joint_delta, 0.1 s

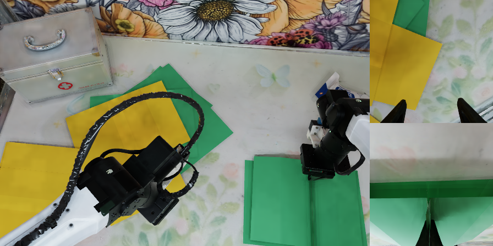R joints 1 123 93 -75 0 5, 344 -295 45, -25 0 -97, -6 -100 1, 2. L joints -40 96 74 -56 1 -3, 260 79 116, 14 -14 -98, -62 -78 2, 68. Camera 149 3 772, 40 3 -92, 8 -100 0

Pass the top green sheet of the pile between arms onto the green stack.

R498513488531499467519 L599607607444476342511
